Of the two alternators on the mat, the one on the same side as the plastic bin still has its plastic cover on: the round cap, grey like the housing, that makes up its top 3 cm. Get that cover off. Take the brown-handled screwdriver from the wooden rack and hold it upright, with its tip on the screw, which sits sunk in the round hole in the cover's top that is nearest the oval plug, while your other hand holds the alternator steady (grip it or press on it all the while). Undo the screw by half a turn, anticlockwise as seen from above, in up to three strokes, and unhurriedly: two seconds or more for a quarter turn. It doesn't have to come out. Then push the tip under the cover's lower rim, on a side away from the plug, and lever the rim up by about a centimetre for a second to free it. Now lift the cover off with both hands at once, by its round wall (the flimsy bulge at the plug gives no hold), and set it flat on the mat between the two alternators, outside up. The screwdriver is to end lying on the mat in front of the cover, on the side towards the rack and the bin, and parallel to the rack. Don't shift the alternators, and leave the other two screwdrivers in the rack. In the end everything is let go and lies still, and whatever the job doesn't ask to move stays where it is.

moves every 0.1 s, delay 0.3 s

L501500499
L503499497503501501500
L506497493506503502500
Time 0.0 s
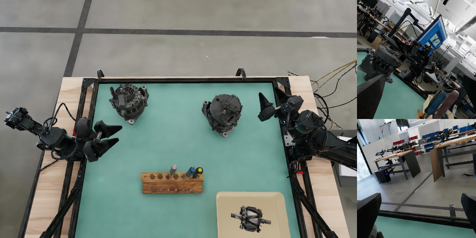C565 R581704376455498589586527544080 L447695329596484522508437423080

L510496489509504504500
L514495485511506505500
L518496484513506505500
L521498481514508505500
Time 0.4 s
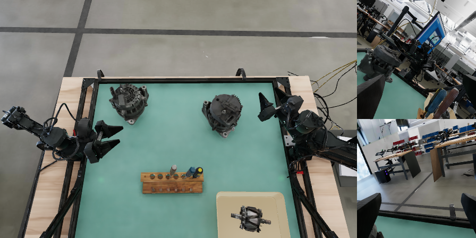C565 R581704376455498589586527544080 L449694327597485520507441420080

L524499479515509505500
L527503477515509506500
L529507477515509506500
L530511478515510506500
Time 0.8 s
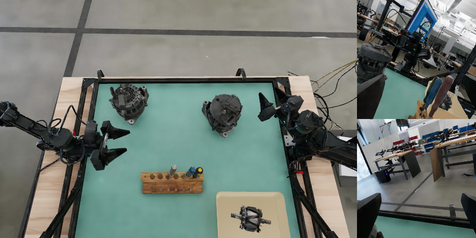C565 R581704376455498589586527544080 L456693320599490508503456410080

L530514480515510506500
L529517481514510506500
L527519483512510505500
L524521486511509504500
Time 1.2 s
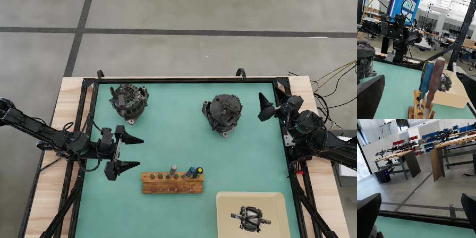C565 R581704376455498589586527544080 L468697312600501493494476403080

L521520488509508503500
L517517490507507502500
L512513493505505501500
L506508496503503501500
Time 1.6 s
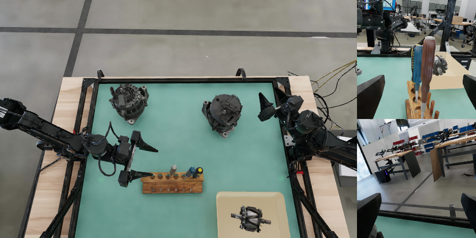C565 R581704376455498589586527544080 L478705305598510481482491402080

L502503499
hold
hold
hold
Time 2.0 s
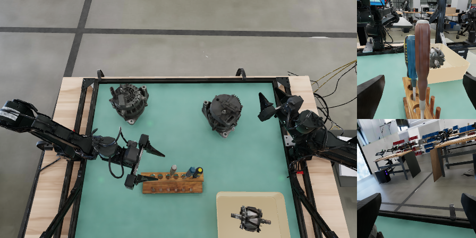C565 R581704376455498589586527544080 L482710303596513476476496403080

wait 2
R497502501500498492500 L505501499500500500492
R494504501501496484500 L510502497500500500492
R493506501501494480500 L512501496500500500486
R493507501500494480500 L512501496499500499491
R493508501499493480500 L511502496499501499486
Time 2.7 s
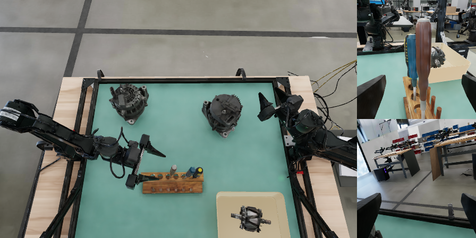C565 R581704376455499589586525544080 L483710303596514476476496403077

R493508500499492481500 L511501497500500500491
R494510499498492481494 L512500497500500500486
R495510499498492481494 L511502496500500500491
R496509499497491482495 L510501497499500499489
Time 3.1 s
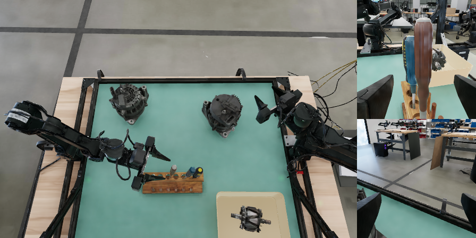C565 R579706376449513585586500552080 L488711301596513476476496403061

R496511498497490482500 L510501498499500500493
R496511496496489482500 L509500498500500500491
R497511496496488483500 L509500498500500500494
R498510495494488484500 L505500499500500500460
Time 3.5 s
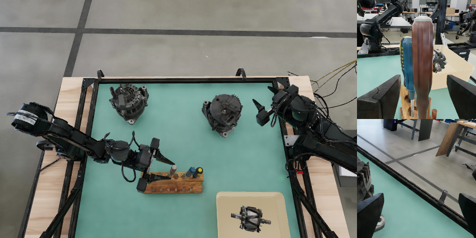C565 R577710376445529578577481561075 L492712300596513475475496403046

R497511494493487485500 L502500499500500500461
R497509492493486487495 L500494499500500499475
R498509491492485488495 L500489500500500500483
R499507490491484489495 L501485500500500500483
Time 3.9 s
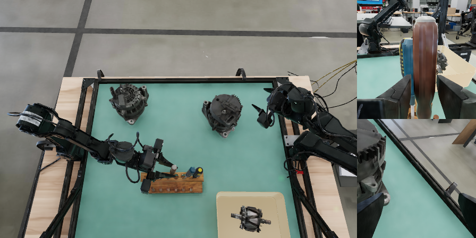C565 R575715374442550565557468576074 L495712299596513475476496403021

R499505490490484491500 L501484500500500499483
R499502489490483494500 L500485500
R498500488490482496500 L500485500
R498495489489483500500 L501485500
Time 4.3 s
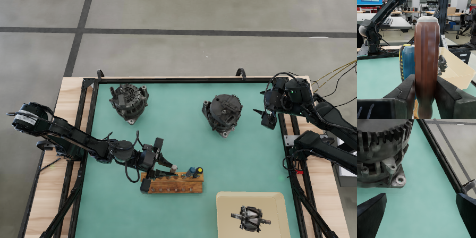C565 R575718371440566546535470589069 L495709299596513475476496403018

R497491490488484502500 L501484500
R497487493490487505495 L500484500
R497487495492489507495 L500484500
R497487497494491507495 L500485500
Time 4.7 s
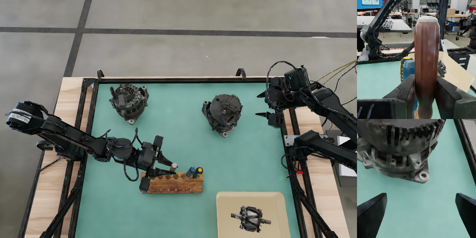C565 R574718367436574520512484598069 L495703299596513475476496403018

R497488498495493507500 L500485500
R498490500496496506500 L500485500
R499493501497498504500 L500484500
R499493501498498503500 L500484501
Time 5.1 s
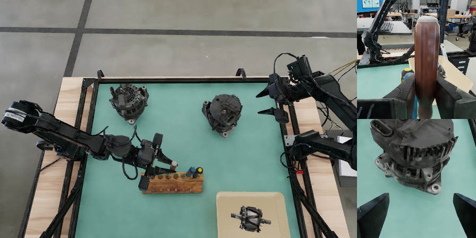C565 R573713365428570503500495600064 L496698299596513475476496403018

R499493500499498504500 L501486503
R499496500499499503500 L500491502
R499497500499499502495 L500493504
R500496501499499502495 L500494506
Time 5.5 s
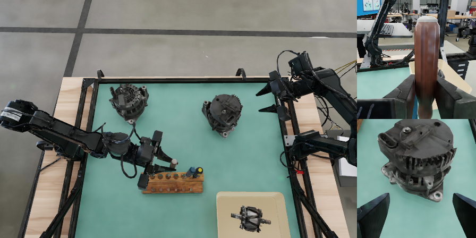C565 R572709365424565497495499600063 L496692300596513475476496403018

R500496501499499502500 L500493506
R499497500499499502500 L500494506
R499497500499499502500 L500494506
R500497501499499502500 L500493506
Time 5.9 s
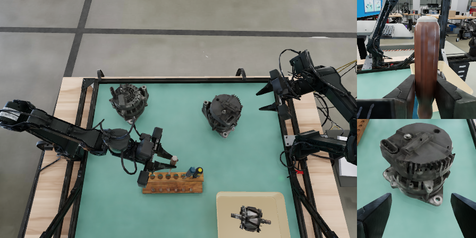C565 R572708366422562495494500600059 L496690301596513476476496403018

R500497501 L500494505
R500497501500499502500 L500495504
R500498500 L500496505
R500498500499500502500 L500496505
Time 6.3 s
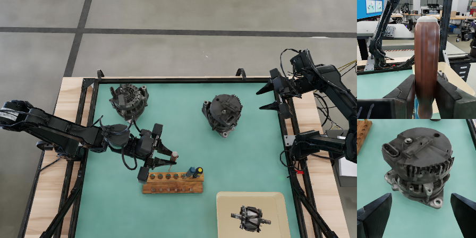C565 R572707366420560494493501600059 L496688304596513475476496403018

R499498500 L500495504
R500498501 L500496503
R500498500500499501500 L499496503
L500497502
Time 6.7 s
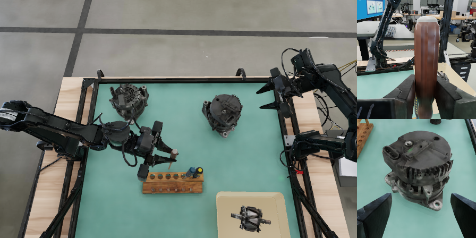C565 R572706366419558493492501600059 L496687305596513475476496403018

R499499500500500501495 L500497502
R500499501499500501495 L500497502
R500499501 L500497503
R500498500499500501500 L500496503
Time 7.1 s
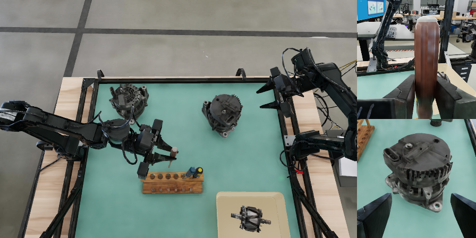C565 R572705366419558492492501600058 L496686307596513475476495403018

R500498500 L500496503
R500498501500500502500 L500496504
L500496504
R500499500 L500496502
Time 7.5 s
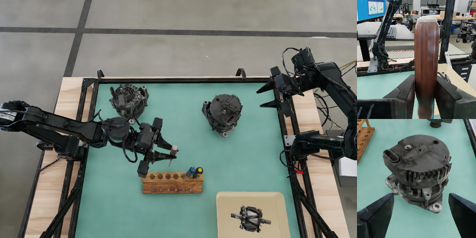C565 R572704367418557492492502600054 L496685308596513475476495403018

L500498500
L500498500
hold
hold
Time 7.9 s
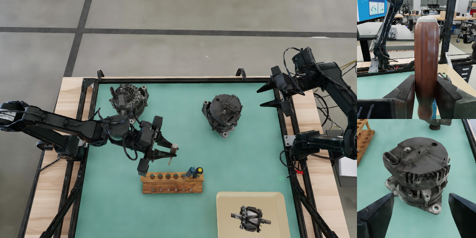C565 R572704367417555492492502600054 L496685309596513475476495403018

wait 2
L502499500
L508494502
L516489506500501499490
L524484509
L531480513499502498490
L536478517499502498490
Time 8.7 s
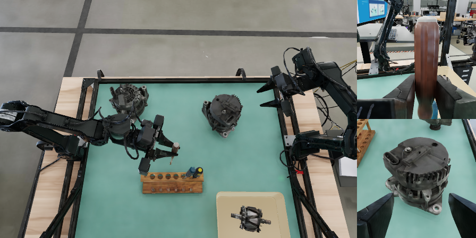C565 R572704367417555492492502600054 L498683309596512475476495403018

L540479522499503498490
L543478527500503498490
L544480532500503497490
L542483537500502497490
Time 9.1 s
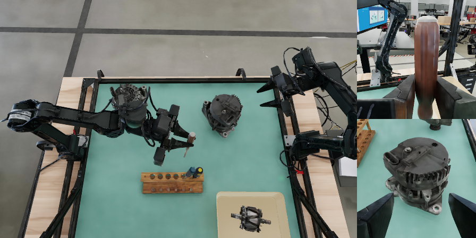C565 R572704367417555492492502600054 L511675315596509473473495404018

L539486540500502497490
L535489542500503497490
L531493543501503497490
L526496542501502498490
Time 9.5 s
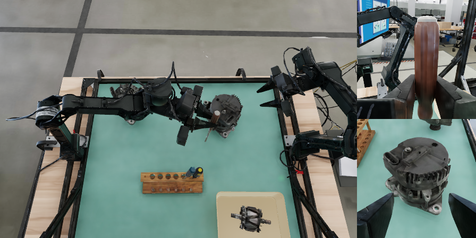C565 R572704367417555492492502600054 L529668329595505469470495405018

L521498539501502498490
L516500535501502498490
L511501530
L507502522501501499490
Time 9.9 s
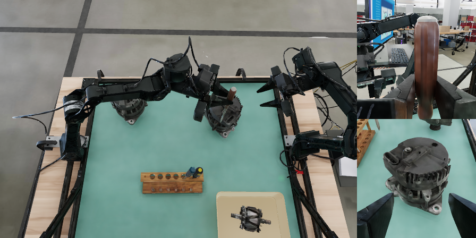C565 R572704367417555492492502600054 L541665346594502467467497406018

L504501512
L502502505
hold
hold
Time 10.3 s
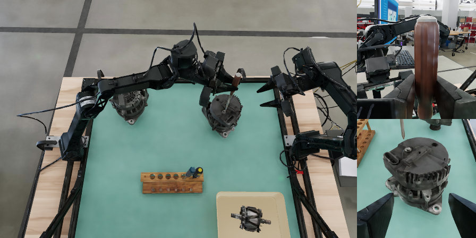C565 R572704367417555492492502600054 L545666357594501465465498406018

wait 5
R499503502500498499500
R496510508501495498500
R493520515502490496500
R491531520502486494500
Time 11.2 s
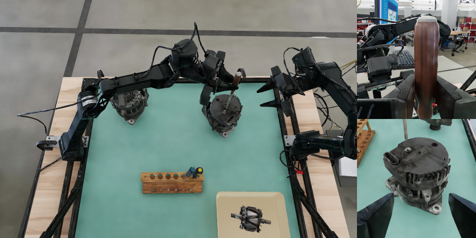C565 R572704367417555492491502600054 L545666358594501465465498406018

R489540522503482493500
R488546520503480493500
R489550516502480494500
R490547511502482495500
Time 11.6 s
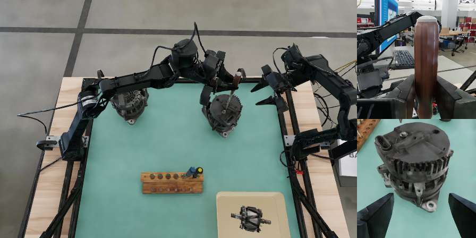C565 R569713373423560480476502597054 L545666358594501465465498406018

R493540506501485497500
R496525503501490498500
R498511501500496499500
R499502500
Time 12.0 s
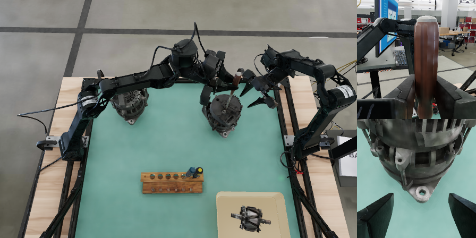C565 R565732378435566463451501587054 L545666358594501465465498406018

hold
hold
hold
hold
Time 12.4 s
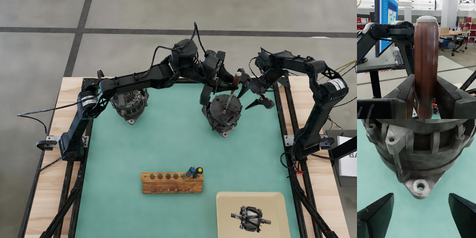C565 R564737379438567459446501584054 L545666358594501465465498406018

R498503498 L499499501
R497505497 L498499501
R496505496 L498499503
R496504498 L498500503
R496504498 L499500501
R496503498 L499499500
R497503498
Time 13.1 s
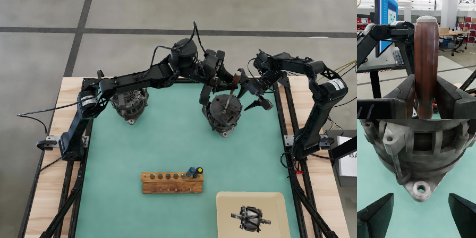C565 R562738378438567459446501584054 L545666358594501465465498406018

R497503498
R497503498
R498503498
R498502499
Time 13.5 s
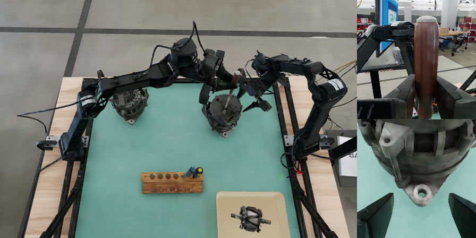C565 R561739377438567459446502584054 L545666359594501465465498406018

R498502499
R498502499
R498503498
R497503499
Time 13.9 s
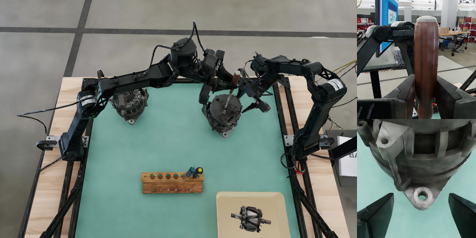C565 R560740376438567459446502584054 L544666359594501465465498406018

R497503498
R497502499
R498503498
R499502498
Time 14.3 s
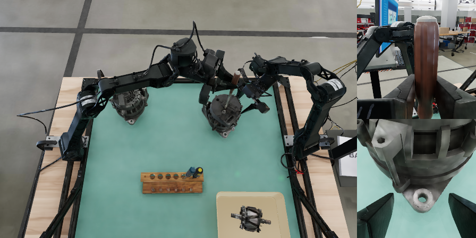C565 R559741376438567459446502584054 L544666359594501465465498406018

R499501499500500500460
R500501500500500500460
R500500500500500500460
R500500500500500500466
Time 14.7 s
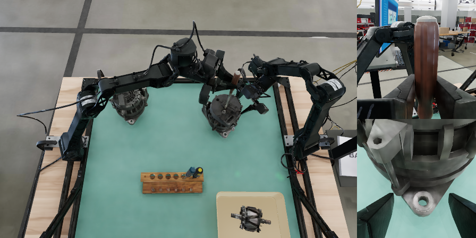C565 R559742375438567459446502584049 L544666359594501465465498406018

R499500500500500500466
R500500500500500500466
hold
hold
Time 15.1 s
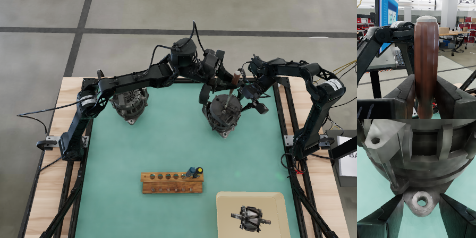C565 R559742375438567459446502584034 L544666359594501465465498406018

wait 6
L500506501
L501513500
L501515500
L501513500
L500510500
L500508501
L501504501500492499490
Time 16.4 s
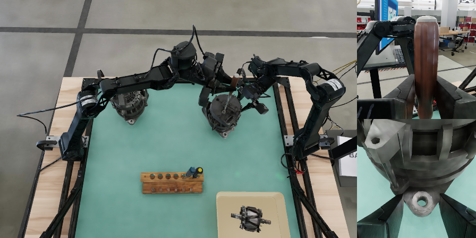C565 R559742375438567459446502584034 L544670359594501465465498406018

L501502502499485500490
L501502502499481500490
L500501503499481500490
L501501503499481500490
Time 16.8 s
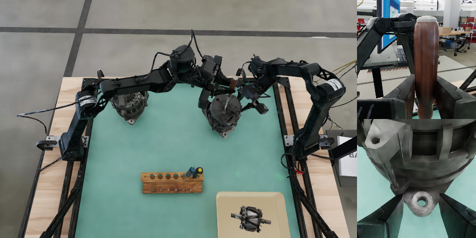C565 R559742375438567459446502584034 L544672359595500470470499405018

L501502504499481500490
L500502504499481500490
L500502504499482500490
L500502503499482500490
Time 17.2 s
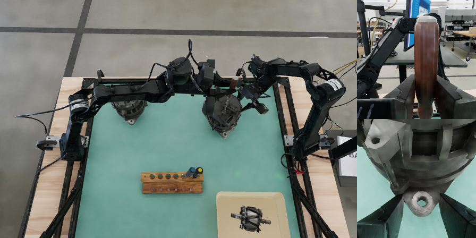C565 R559742375438567459446502584034 L544672360600500496496499400018

L500502504499481500490
L499501503499481500490
L499502503499481500490
L499501503499481500490
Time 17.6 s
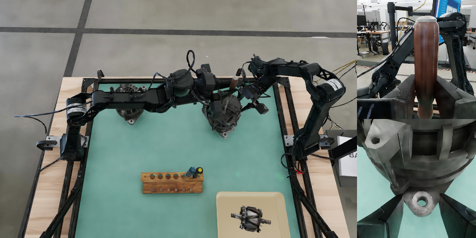C565 R559742375438567459446502584034 L544672361598500521521499402018

L499501502498482500490
L499501503499481500490
L499502503499481501490
L498501503499481500490
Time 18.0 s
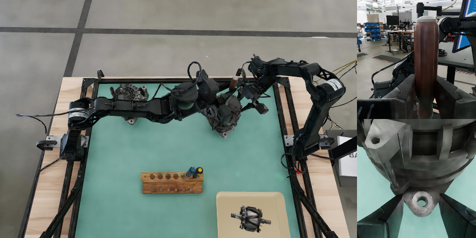C565 R559742375438567459446502584034 L543672361590499543543499410018

L498501502499481500490
L499495501499489500490
L499489501500496500490
L500486500
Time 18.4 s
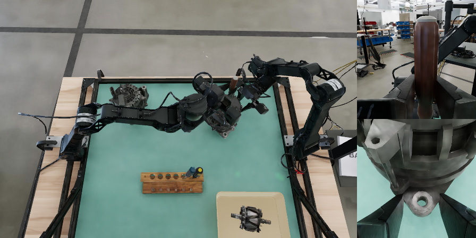C565 R559742375438567459446502584034 L543672362574500567567499426018

L499484500
L499484500
L499486500
L501491500500508500490
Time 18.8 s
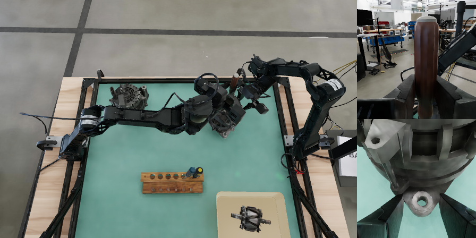C565 R559742375438567459446502584034 L542669362570500572572499430018

L502497499500517500490
L502500497501521500490
L502500497501521500490
L502500497501521500490
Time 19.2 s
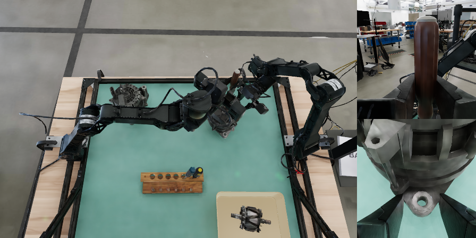C565 R559742375438567459446502584034 L542664362574500567567500426018

L501499497501521500490
L500499497501521500490
L500498498501520500490
L501499497501521500490
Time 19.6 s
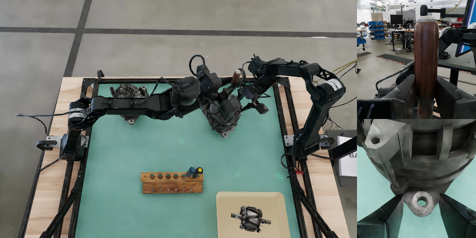C565 R559742375438567459446502584034 L544665362591501542542499409018

L500499497501521500490
L500499496500521500490
L500499496500521500490
L500500496501521500490
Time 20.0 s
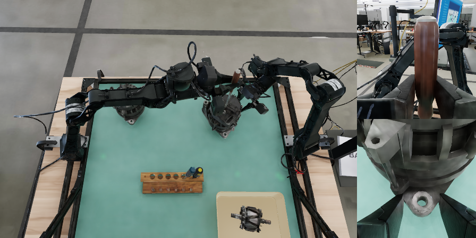C565 R559742375438567459446502584034 L544664361599501515515499401018

L499500497501521500490
L500500497501521500490
L499499497501521500490
L499499498500512500490
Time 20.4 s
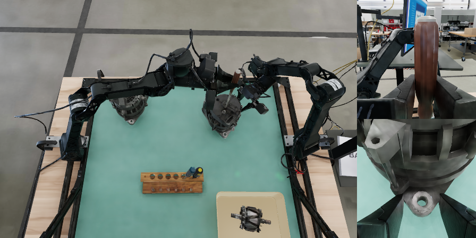C565 R559742375438567459446502584034 L544664359599500486486499401018

L500500499500504500490
hold
hold
hold
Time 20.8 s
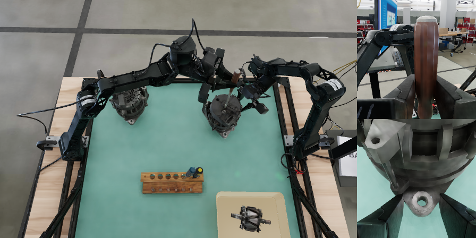C565 R559742375438567459446502584034 L544664359593500464464499407018

hold
L500505500
L500512500
L501517500
L501516500
L500513500
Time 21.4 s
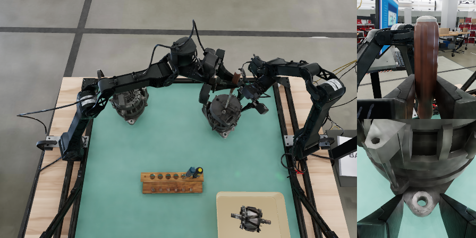C565 R559742375438567459446502584034 L544664358594500465465499406018

L500511500
L500508500
L500505501500493500490
L501501502499485500490
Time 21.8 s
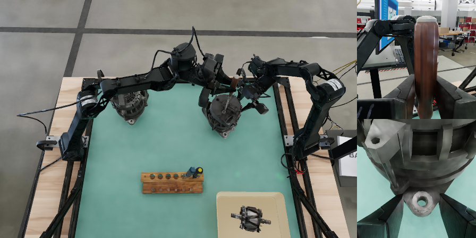C565 R559742375438567459446502584034 L544671358594500465465499406018

L501501503499481500490
L501502503499481500490
L500501503499481500490
L500501503499481500490
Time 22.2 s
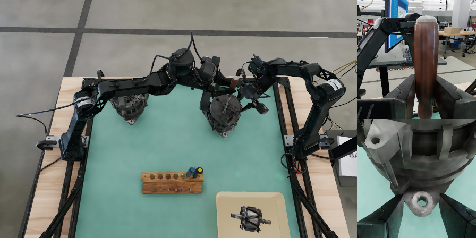C565 R559742375438567459446502584034 L544672359597500477477499403018

L500502503499481500490
L500502503499482500490
L500502503499482500490
L499502503499481500490
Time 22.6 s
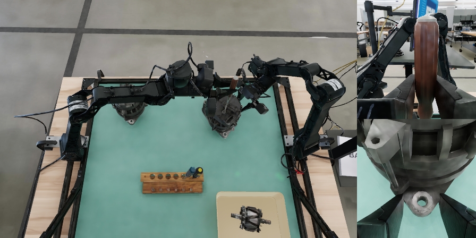C565 R559742375438567459446502584034 L544672360600500502502499400018

L499502503499481501490
L499502503499481501490
L499502503499481500490
L499502502499482500490
